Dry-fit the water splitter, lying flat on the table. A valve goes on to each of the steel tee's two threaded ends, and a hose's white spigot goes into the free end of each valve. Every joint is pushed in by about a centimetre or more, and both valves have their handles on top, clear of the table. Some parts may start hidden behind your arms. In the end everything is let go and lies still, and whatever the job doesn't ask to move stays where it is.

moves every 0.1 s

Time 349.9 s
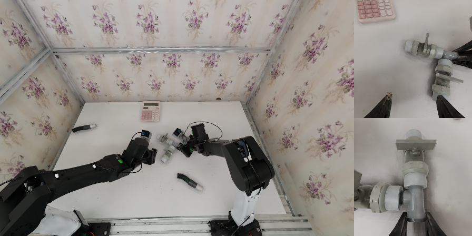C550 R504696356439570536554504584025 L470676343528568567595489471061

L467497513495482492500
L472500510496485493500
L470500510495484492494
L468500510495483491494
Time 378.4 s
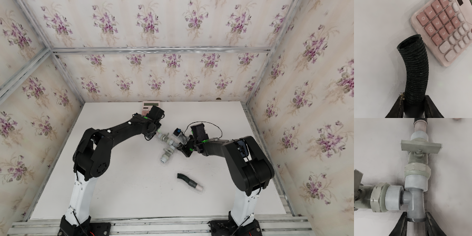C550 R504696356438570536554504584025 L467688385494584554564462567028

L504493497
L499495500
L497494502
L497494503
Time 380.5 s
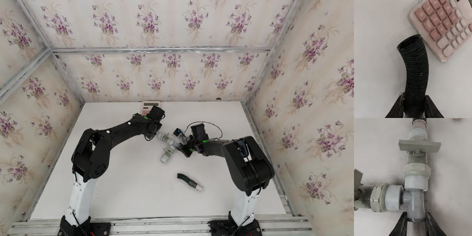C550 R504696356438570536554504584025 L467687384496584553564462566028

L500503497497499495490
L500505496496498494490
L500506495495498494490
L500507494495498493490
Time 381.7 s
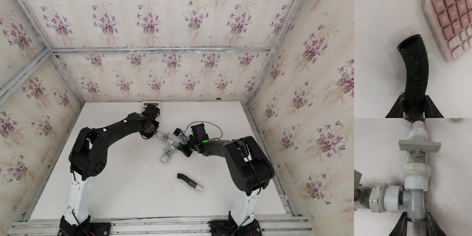C550 R504696356438570537554503584025 L467689384508589546552457574028

L502511489494499497490
L503510489495500498490
L502510490495500499490
L501510490495500500490
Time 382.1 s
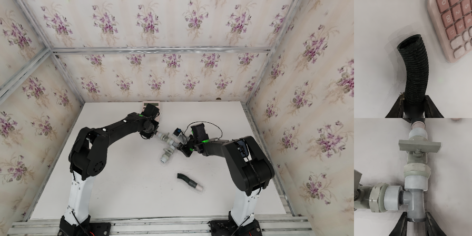C550 R504696356438570537554503584025 L467689383509589545550457575028

L501510490495500500490
L501510490495501500490
L501509491496501500490
L501509491496501500490
L501509491496501500490
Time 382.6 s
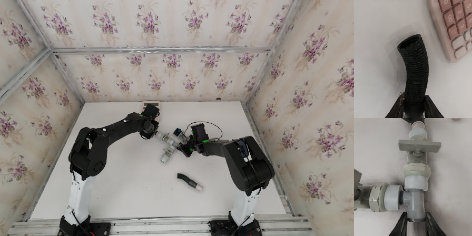C550 R504696356439570537554504584025 L467689383509589544549457576028

L501509492496501500490
L500507493497501501490
L499506495
R499498502 L499505496
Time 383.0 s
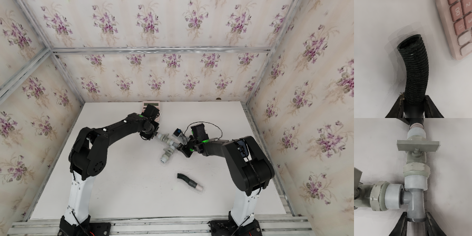C550 R504696355439570536554504584025 L468690382511590542549458576028

R499498502 L499504497
R499498502 L498503499
R499498502 L498503499
R499498502 L498502500
R499498502 L498502500
R499498502 L498501501
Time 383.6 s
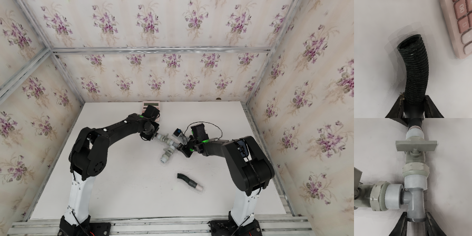C550 R504696355439570536554504584025 L468691381510590541550459577028

R499498502 L498501501
R499498502 L498501501
R499499502 L498501501
R500499502 L498501501
R500499501 L498501501
R499499501
hold
L499501501500500500514
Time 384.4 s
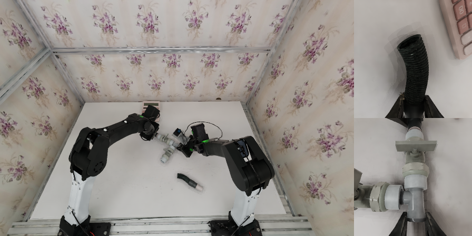C550 R504696356439570536554504584025 L468691381510590542550459577028

L500501500500500500513
L500501500500500500512
hold
hold
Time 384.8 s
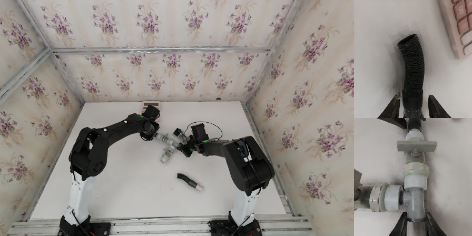C550 R504696356439570537554504584025 L468691381509590542550459577039

hold
L499490496
L498480491
L494462486501504500500
L492443482503508501500
L489439480507516502500
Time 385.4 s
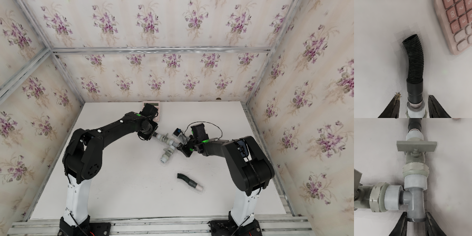C550 R504696356439570537554504584025 L466682378510590543553459574039

L487446479508521502500
L486463476507525504500
L489473480508527504500
L493478484509528504500
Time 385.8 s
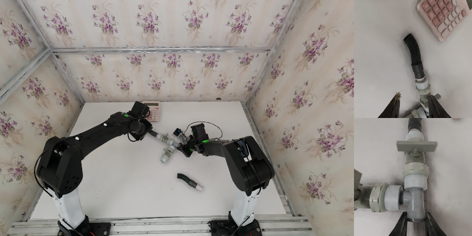C550 R504696356439570537554504584025 L462672369516588545570458558039

L498477485511529503500
L504477487512529502500
L506478487513530502500
L508480487513529501500
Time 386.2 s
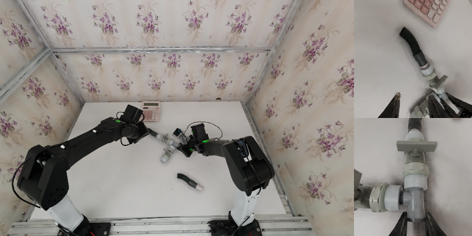C550 R504696356439570537554504584025 L461669362523586546583458537039

L509483487513529501500
L510484487513529501500
L512484488513529501500
L513484487513529501500
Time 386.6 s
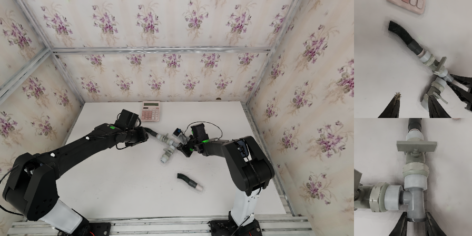C550 R504696356439570537554504584025 L462668355533583545591460507039

L514485487514530501500
L515486485514530501500
L517486485514530501500
L518486485514530500505
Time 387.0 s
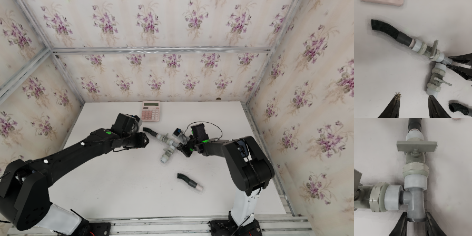C550 R504696356439570537554504584025 L464668349541581542591464480040

L519485484514530500505
L521486482513531500500
L523486481513531500500
L523486481513531500500
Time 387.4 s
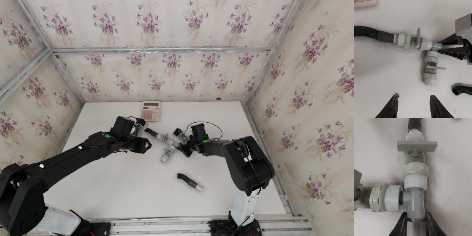C550 R504696356439570537554504584025 L467668343549579537583470454043

L523487480513530500500
L523487480513530500500
L523488479513531500500
L524488478512531500500
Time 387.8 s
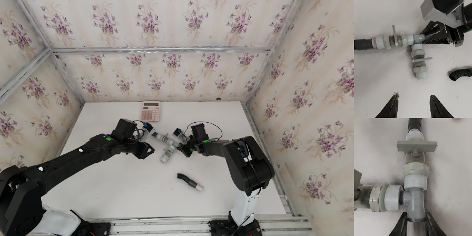C550 R504696356439570537554504584025 L472667338555578530568479430043

L523489477512531500500
L524490475511530500500
L524490475511530500500
L525490475511530500500
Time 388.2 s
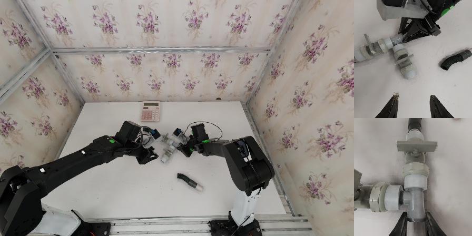C550 R504696356439570537554504584025 L477667331559578522547488413043

L525490476510530500500
L526491478510530500500
L528491479510530500500
L530495479509530501500
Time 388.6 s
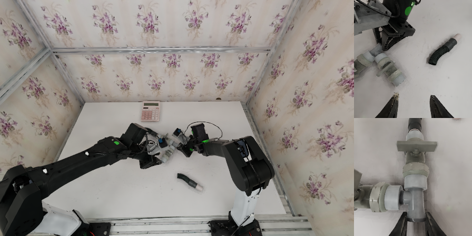C550 R504696356439570537554504584025 L483667324560579513522499402043

L530498478509530501500
L531501478509530501500
L531503478508529501500
L534507478508529501500
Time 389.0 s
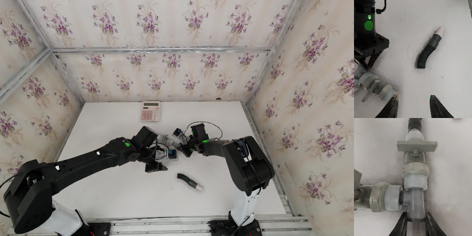C550 R504696356439570537554504584025 L491670318558581503494508400043

L537510478508529500500
L538514480508527500500
L536515483507524499500
L533512487506520498500
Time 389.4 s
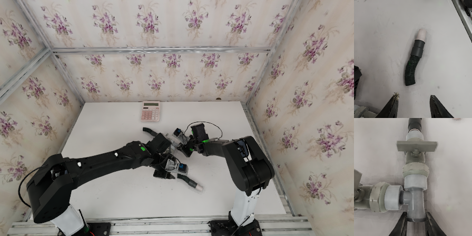C550 R504696356439570537554504584025 L500678311554584494469513406043

L525504494505514497500
L523501497504511497500
L522500498504510497500
L522502497504510497500
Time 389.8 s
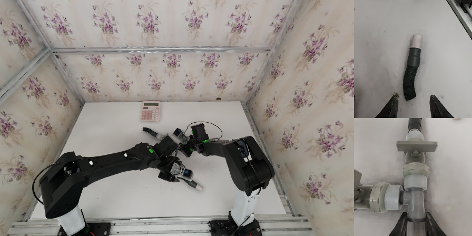C550 R504696356439570537554504584025 L505681310552585491458516410043

L519503495503509497500
L516502496502508497500
L516500498502507497500
L517499499502506497500
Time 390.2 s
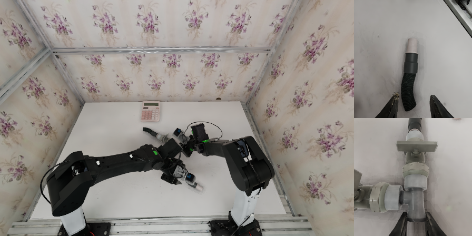C550 R504696356439570537554504584025 L507683309551585490453518414043

L517500498502506497500
L516500497501506497500
L513499498501505498500
L511497500500503497500
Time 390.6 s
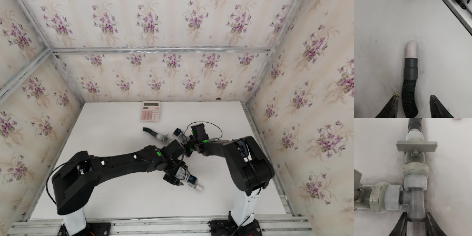C550 R504696356439570537554504584025 L509685308550586489449519416043

L509496500500502497500
L508496499499502497500
L508496499499502497500
L508496499499502497500
L507496499499502497500
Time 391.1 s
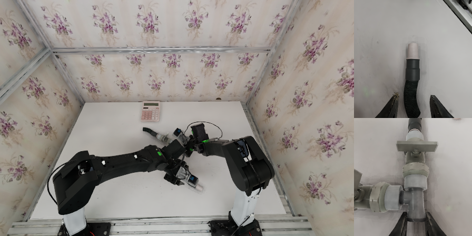C550 R504696356439570537554504584025 L510684309551586489449520416043

L506497498
L504498497
L503499498
L501499498
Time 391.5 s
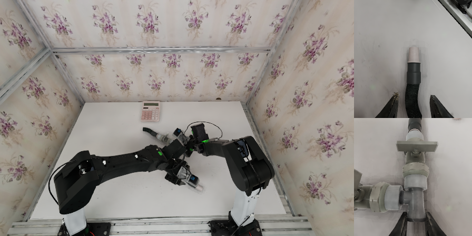C550 R504696356439570537554504584025 L511684308552584488448520417043

hold
hold
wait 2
L505509501501501501500
L510516501
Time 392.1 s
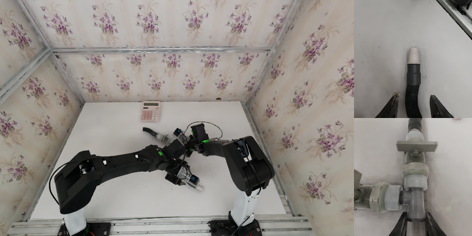C550 R504696356439570537554504584025 L512684308552584487448520417044

L512518501
L509519500
L507514502
L506511503
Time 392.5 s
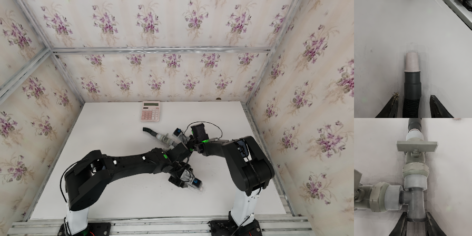C550 R504696356439570537554504584025 L515690307552584486446520418044

L505511503
L503510503
L502511502
L501511502
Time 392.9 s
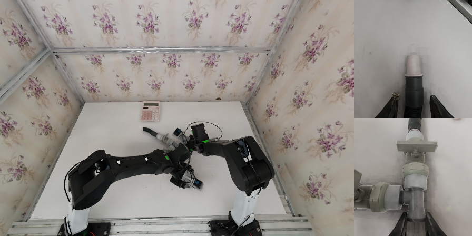C550 R504696356439570537554504584025 L517692307553584486445521419044

L502512502
L501512502
L499510502
L498507502
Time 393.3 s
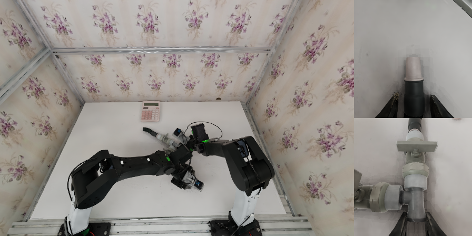C550 R504696356439570537554504584025 L518694307553584486445521419044

L498505502
L497505502
L496505502500498503500
L496505502500498503500
